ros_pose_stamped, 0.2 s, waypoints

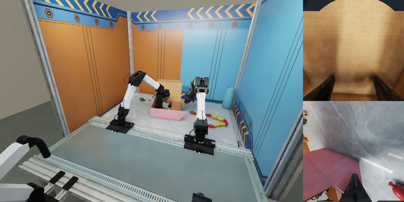R 436 -131 77, -6 57 -82, 12 -81 -57, 0. L 291 74 16, 1 -2 -100, -99 -16 -1, 80. Camera -828 -270 634, 86 33 -39, 36 -93 0
right_pose: {position: {x: 0.4364, y: -0.1306, z: 0.0767}, orientation: {x: -0.953, y: -0.065, z: 0.009, w: 0.297}}
right_gripper: {position: 0.0000}
left_pose: {position: {x: 0.2906, y: 0.0738, z: 0.0161}, orientation: {x: 0.761, y: -0.648, z: 0.012, w: 0.004}}
left_gripper: {position: 0.0799}

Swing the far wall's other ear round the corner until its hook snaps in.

right_pose: {position: {x: 0.4231, y: -0.1312, z: 0.0789}, orientation: {x: -0.951, y: -0.079, z: -0.007, w: 0.300}}
left_pose: {position: {x: 0.2854, y: 0.0738, z: -0.0135}, orientation: {x: 0.763, y: -0.647, z: 0.004, w: 0.003}}
left_gripper: {position: 0.0802}
